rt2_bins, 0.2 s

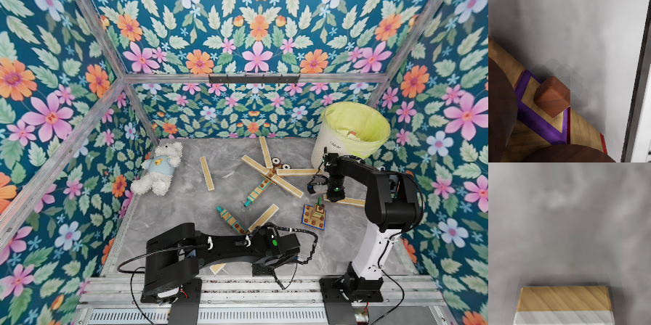R 356 -361 23, -6 -27 -96, 98 -17 -1, 31. L 82 -1 44, 1 -1 -100, -100 0 -1, 56. Camera -46 62 799, 62 0 -78, 0 -100 0

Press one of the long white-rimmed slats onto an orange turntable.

0 126 128 129 127 130 128 254 127 131 133 130 128 128 99
